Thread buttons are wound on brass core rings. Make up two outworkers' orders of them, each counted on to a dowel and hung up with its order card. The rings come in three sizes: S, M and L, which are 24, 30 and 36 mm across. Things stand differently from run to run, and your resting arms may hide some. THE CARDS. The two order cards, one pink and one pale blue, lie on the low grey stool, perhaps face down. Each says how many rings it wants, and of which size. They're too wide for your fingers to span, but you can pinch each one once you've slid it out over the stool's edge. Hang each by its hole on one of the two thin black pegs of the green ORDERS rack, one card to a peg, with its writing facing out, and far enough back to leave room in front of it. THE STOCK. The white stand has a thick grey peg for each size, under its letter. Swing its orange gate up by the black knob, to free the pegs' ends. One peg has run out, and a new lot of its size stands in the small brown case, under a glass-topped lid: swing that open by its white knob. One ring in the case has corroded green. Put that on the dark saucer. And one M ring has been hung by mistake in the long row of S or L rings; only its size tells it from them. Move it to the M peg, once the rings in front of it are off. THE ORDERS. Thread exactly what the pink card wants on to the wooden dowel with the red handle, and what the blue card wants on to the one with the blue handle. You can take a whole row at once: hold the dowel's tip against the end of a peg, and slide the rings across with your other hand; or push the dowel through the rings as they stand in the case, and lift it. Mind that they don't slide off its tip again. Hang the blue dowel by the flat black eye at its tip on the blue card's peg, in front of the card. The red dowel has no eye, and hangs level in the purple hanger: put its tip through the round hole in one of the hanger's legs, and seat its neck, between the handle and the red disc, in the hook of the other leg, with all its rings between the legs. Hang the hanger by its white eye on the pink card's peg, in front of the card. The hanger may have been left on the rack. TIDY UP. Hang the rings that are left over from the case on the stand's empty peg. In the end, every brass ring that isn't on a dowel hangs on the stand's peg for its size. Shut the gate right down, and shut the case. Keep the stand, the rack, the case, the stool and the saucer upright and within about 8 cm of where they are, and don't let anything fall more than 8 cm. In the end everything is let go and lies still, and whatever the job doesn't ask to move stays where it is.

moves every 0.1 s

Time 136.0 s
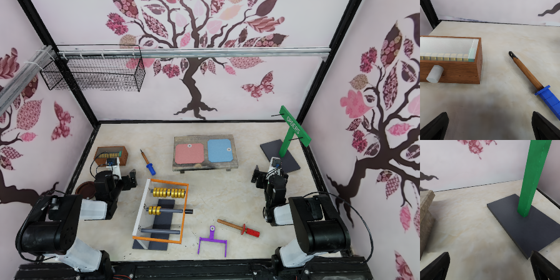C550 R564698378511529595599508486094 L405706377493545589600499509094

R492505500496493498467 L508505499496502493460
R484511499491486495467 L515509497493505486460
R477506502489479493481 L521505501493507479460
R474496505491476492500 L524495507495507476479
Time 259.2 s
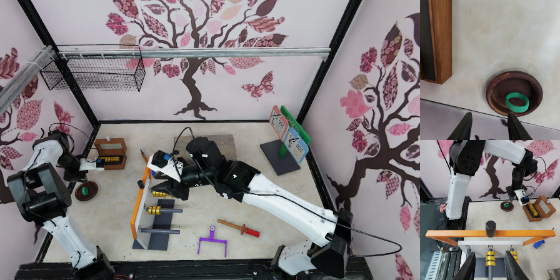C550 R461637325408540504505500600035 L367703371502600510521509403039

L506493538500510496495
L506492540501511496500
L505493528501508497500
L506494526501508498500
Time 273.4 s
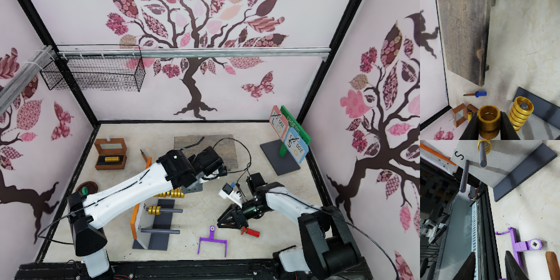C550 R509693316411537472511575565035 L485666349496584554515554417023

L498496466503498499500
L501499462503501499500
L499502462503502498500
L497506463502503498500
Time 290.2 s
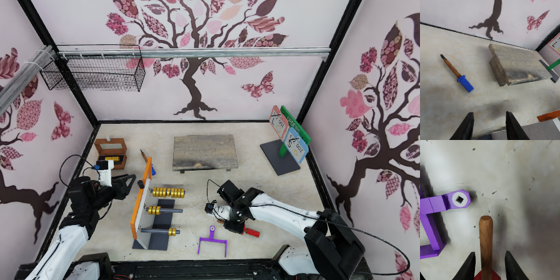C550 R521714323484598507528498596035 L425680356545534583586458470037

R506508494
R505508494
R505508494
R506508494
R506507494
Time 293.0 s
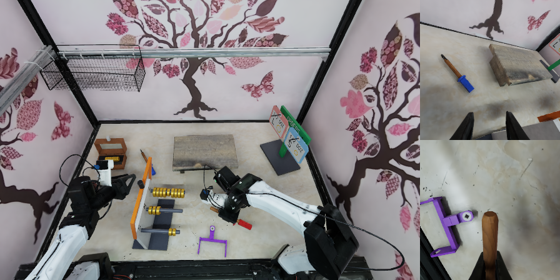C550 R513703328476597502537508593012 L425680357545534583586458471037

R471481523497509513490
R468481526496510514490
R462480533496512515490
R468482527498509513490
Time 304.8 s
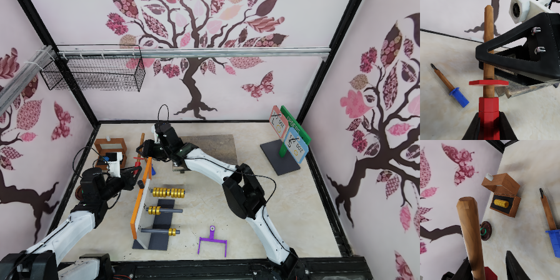C550 R430676382415543529551580531037 L431681366547532582585458468020

R538485486506494497500 L500509496
R532484490507495498500 L499509497497499501490
R537483494511492496518 L497509498497498501490
R539485496515489495518 L498510497497498501490
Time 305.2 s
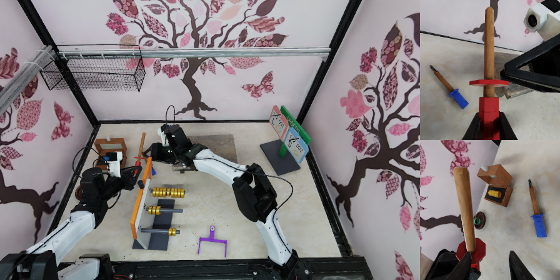C550 R440677378417549525555576536049 L431680366546531583585459468020

R533484493515489496511 L499511496496500500490
R533478490518487496500 L507512493496508503490
R533475488521485496500 L514510492497516505490
R535480484523483494500 L519511493497523507490
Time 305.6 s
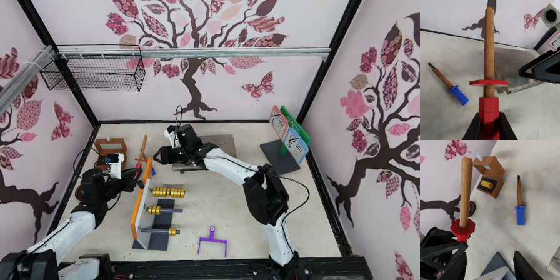C550 R451677375419554522557565550054 L432683365550534580585461464020

R535483483523482493500 L520510497497526508490
R532487481524481492500 L521505500498528508490
R529491479523480491500 L521502499498529508490
R528494478523480491500 L522503496498529507490
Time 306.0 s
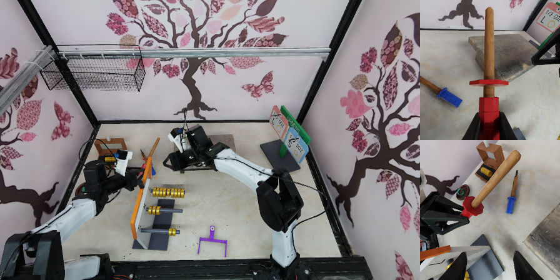C550 R461676369422559519553548570054 L436685367563540567578469445020

R527495478523481491500 L522505494497530507490
R527495478523481491500 L522507492496530507490
R527495478523481491500 L522507491495530506490
R526496479523481491500 L522506489494530506490
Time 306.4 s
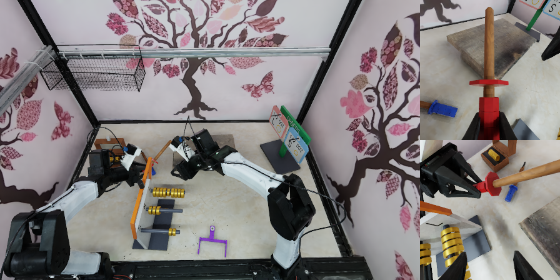C550 R469677361425565515542529586054 L440685369573547550565476428020

R526498480523482490500 L522506487494530505490
R526500481523483490500 L524506486493530505490
R525501481523483489500 L525506484493530505490
R523502479523483489500 L527506485492530505490
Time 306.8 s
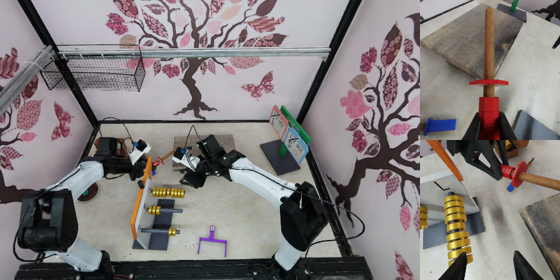C550 R477679354431570515529508595054 L445686372578555531547483413020

R521503477523483489500 L528505486492530504490
R510506471522483490500 L528504487492528504490
R501508470519485491500 L525504486491525503490
R495509475517488493500 L521503485491521502490
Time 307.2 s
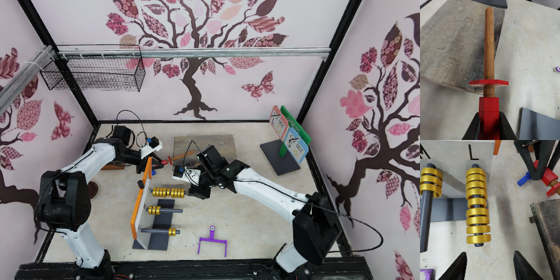C550 R480682344436576516511489599054 L452687375579560512524487404020

R496505488513493496500 L513504483490514501490
R498500498509497499500 L511506478489515503490
R497494503507499502500 L511507475487518506490
R496492503506499503500 L515506480488520506490
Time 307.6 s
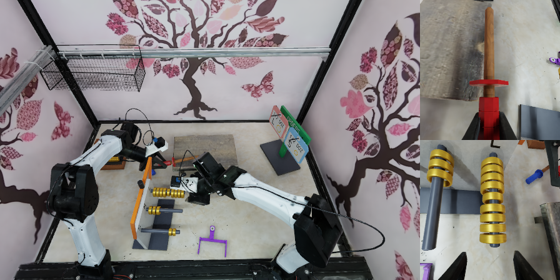C550 R480685340440578516505483598054 L456687375577564500509488401020

R496492502505499504500 L514506481488519505490
R496492503504500504500 L511506479487515505490
R497492503504500504500 L508504479487513504490
R497492503504500504500 L507503480488510503490
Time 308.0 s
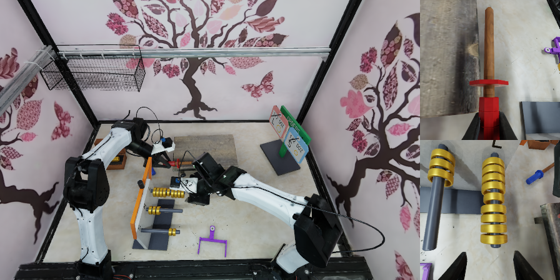C550 R480685340440578517504482598054 L460688375572568489495489401020

R497491503504500505500 L506502483488507502490
R497492503503500504500 L506502485489505501490
R497494502503500503500 L505502487489503500490
R498497502 L504502486489502500490
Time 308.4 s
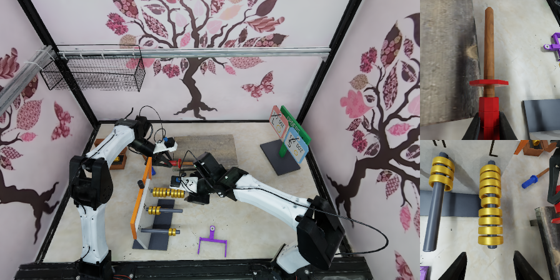C550 R479683341437576519505480598054 L461688376571569486491490401020

L503502484488501500490
L503502484488501500490
L503501485488501500490
L503501485489501500490
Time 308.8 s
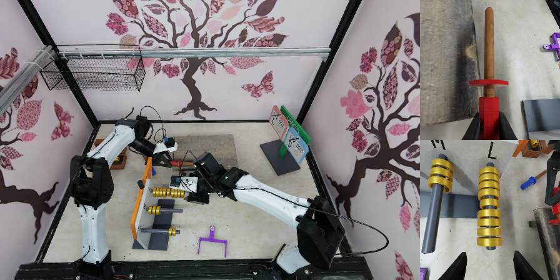C550 R479683341437575520505479598054 L461689376571569485491488401020

L503501485489501500490
L502500486491500499490
L501498489493500499490
L501497493495500499490
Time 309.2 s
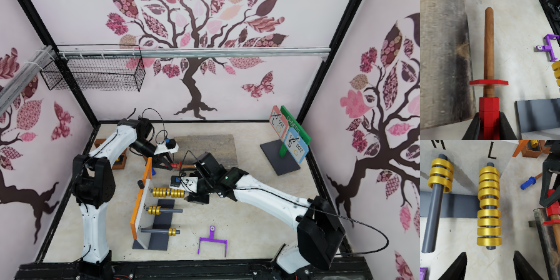C550 R479683341437575520505479598054 L461689373570569480490482402020

L501497495497500499490
L501498498
L501499499
hold
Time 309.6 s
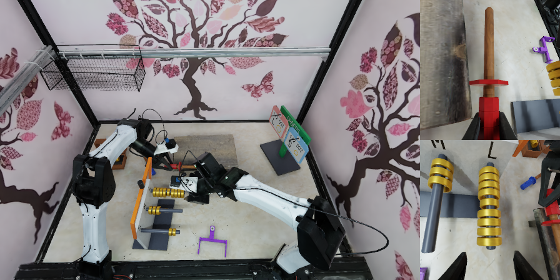C550 R479683341437575520505479598054 L461689372570568479490480403020

hold
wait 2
R495503502500500501500
R490506504
R486510505
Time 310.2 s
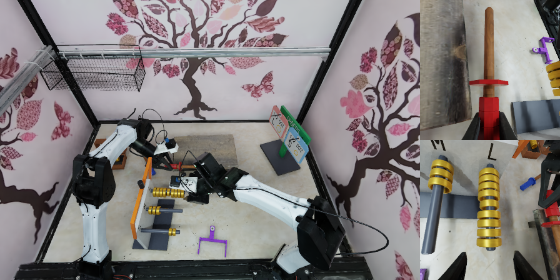C550 R478683341436575520505478597054 L462689372570568479490480403020

R484514505
R485518506
R487518506
R488516506
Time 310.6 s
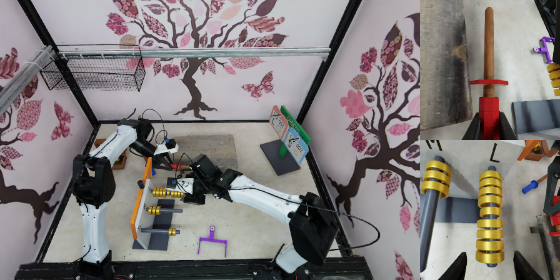C550 R475686342436574520504477597054 L462689372570568479490480403020

R491513504
R493512503
R495512502
R496512502497502499494
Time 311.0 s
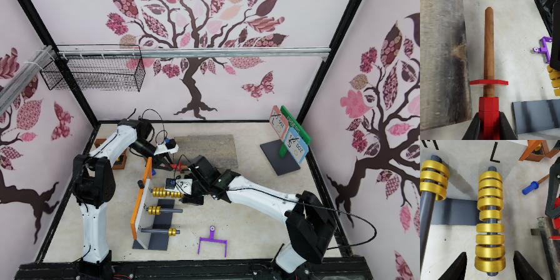C550 R474687342436574520504477597054 L462689372570568479490480403020

R496511502497502499494
R496510503497502499488
R496509502498501499488
R496508502498501499488
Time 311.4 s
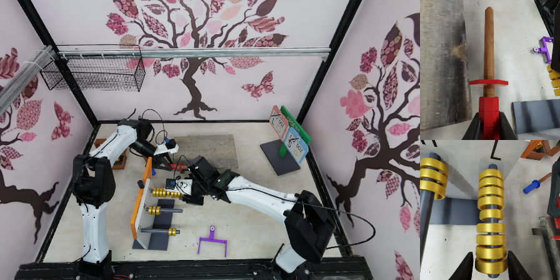C550 R474688342436574520504477597038 L462689372570568479490480403020

R496508502498501499488
R497506502498501500488
R498505501498501499488
R500505500498501498494
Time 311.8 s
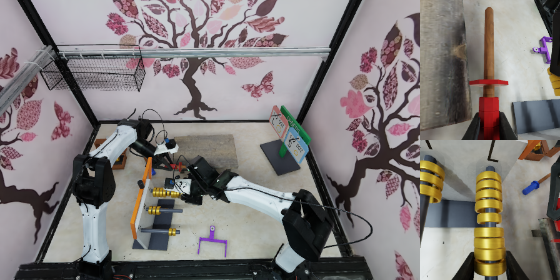C550 R472688343436574520505478597035 L462689372570568479490480403020

R501505499498500498494
R503505499498500498494
R504504498498500498504
R504502498498500498500
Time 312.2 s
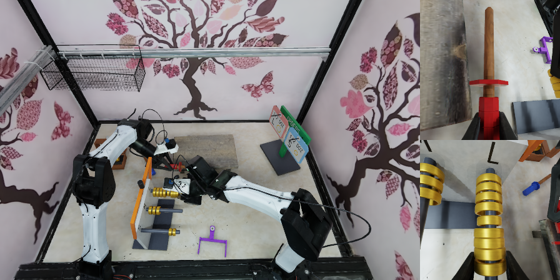C550 R472688343435574520505478597035 L462689372570568479490480403020

R504500498498500498500
R504499499
R503498499
R503498499
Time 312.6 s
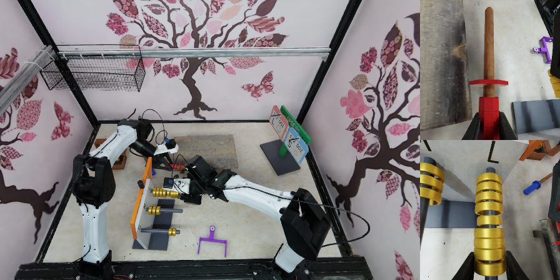C550 R472688343436575519505479598036 L462689372570568479490480403020

R503498499
R503497499
R503498499
R503498499
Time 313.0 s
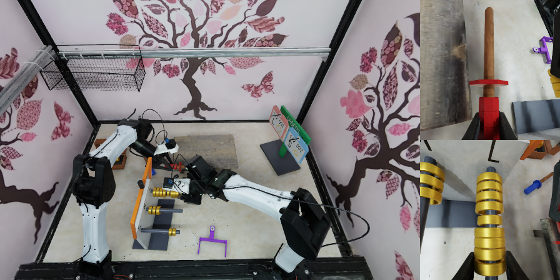C550 R472688343437575519505479598036 L462689372570568479490480403020

R502498499
R501498498
R501498498
R501498499
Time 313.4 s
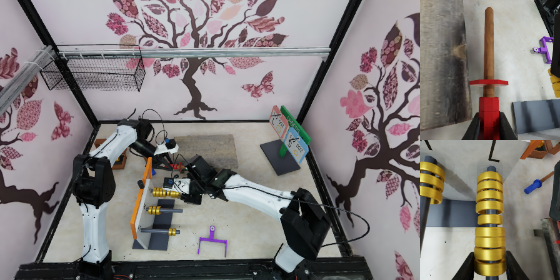C550 R472688342437575519505480598036 L462689372570568479490480403020

R501498499
R501498499
R501498499
R500498499
R500498499
R501498499
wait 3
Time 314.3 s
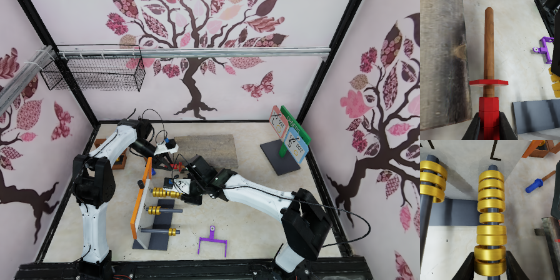C550 R473688342437576518504480598036 L462689372570568479490480403020

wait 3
R499499501
hold
R499499501
hold
R499499501501500501514
R499499501501500501512
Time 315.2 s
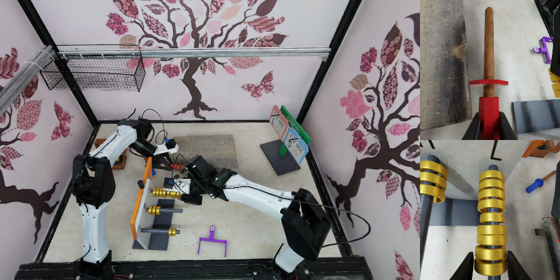C550 R473688342437576518504480598043 L462689372570568479490480403020

R499499501501500501508
R499499501
R499499501
R498498502
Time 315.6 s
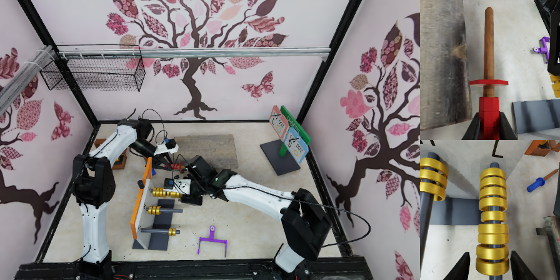C550 R473689342438576518504481598047 L462689372570568479490480403020

R497497503
R496498504502501502500
R495501504
R495504504
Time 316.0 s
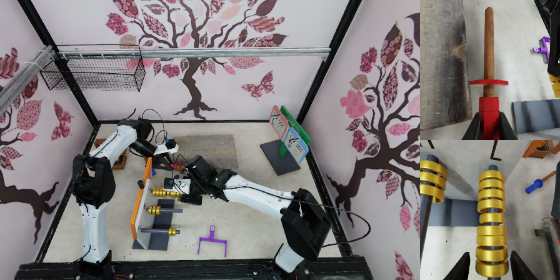C550 R473688342437575518504480598047 L462689372570568479490480403020

R497506503
R498507502
R498507501
R498505501
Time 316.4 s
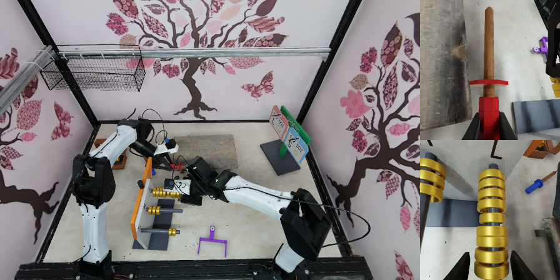C550 R472689342436575519505479598047 L462689372570568479490480403020

R498504502
R498504502
R498504501
R498504501
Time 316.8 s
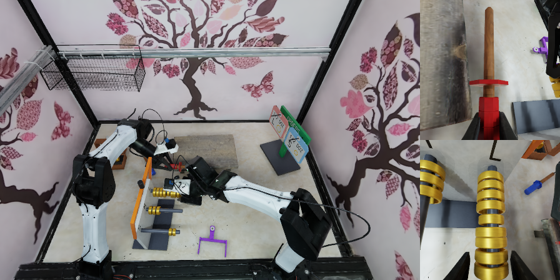C550 R472689342436574519505479598047 L462689372570568479490480403020

R499505502
R500505502
R501505502
R501505501
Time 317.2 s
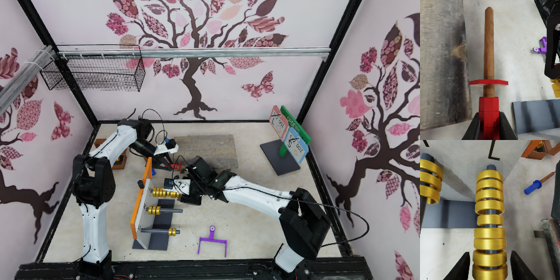C550 R472690343436574520505479598047 L462689372570568479490480403020

R501503501
R500501500
hold
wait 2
R500500500500500499495
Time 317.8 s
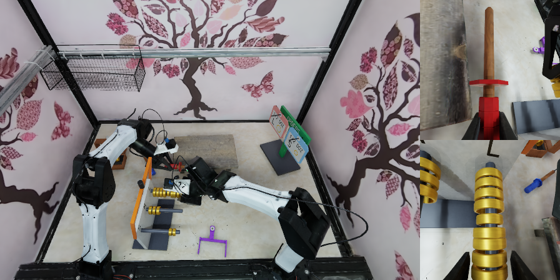C550 R472690343437575520506479598046 L462689372570568479490480403020

R500500500500500499495
R500500500500500499490
R500499499500500500490
R500498499500500500490
